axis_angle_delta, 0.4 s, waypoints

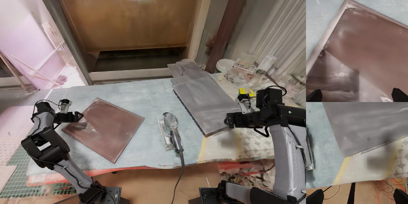R 272 -368 303, 48 -1 -88, -1 -100 1, 92. L 432 569 132, 64 -20 -74, -10 -98 18, 92. Camera -54 19 825, 66 2 -75, 1 -100 -2

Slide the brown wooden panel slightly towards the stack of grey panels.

left position: 5.4 6.2 -3.8; rotation: -0.55 -0.72 -0.42 9.4
